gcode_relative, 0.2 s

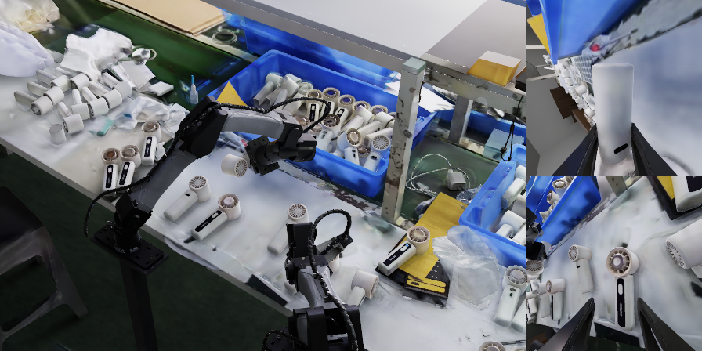R 196 -162 90, 70 28 -65, -15 -84 -53, 57. L 410 210 87, 15 74 -65, -19 -63 -75, 40. Camera -778 -762 1313, 61 47 -64, 61 -79 0

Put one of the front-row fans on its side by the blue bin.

T1 G91 G1 X0.0 Y0.0 Z0.0 A0.0 B0.0 C0.0 S56.9
T2 G91 G1 X1.5 Y1.1 Z-6.8 A0.1 B-1.1 C1.2 S27.1
